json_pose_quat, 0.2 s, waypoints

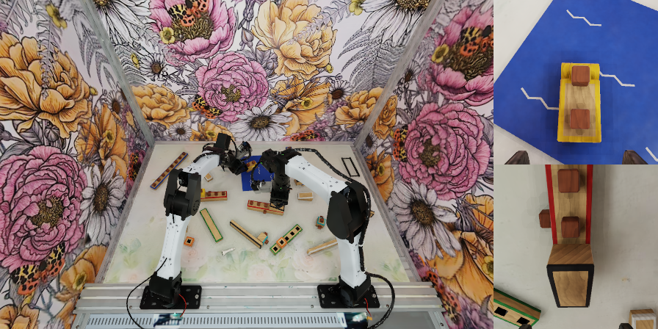R 329 -88 97, -2 -5 -100, 98 -20 -1, 56. L 548 63 56, 36 -58 -73, -84 -54 1, 59. Camera -124 54 866, 64 -1 -77, -1 -100 1
{"right": {"position": [0.329, -0.088, 0.097], "rotation": [0.014, 0.776, 0.631, -0.025], "gripper": 0.056}, "left": {"position": [0.548, 0.063, 0.056], "rotation": [0.180, 0.818, -0.446, 0.317], "gripper": 0.059}}

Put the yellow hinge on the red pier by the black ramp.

{"right": {"position": [0.327, -0.088, 0.100], "rotation": [0.013, 0.775, 0.631, -0.024]}, "left": {"position": [0.549, 0.059, 0.058], "rotation": [0.191, 0.809, -0.454, 0.322], "gripper": 0.058}}
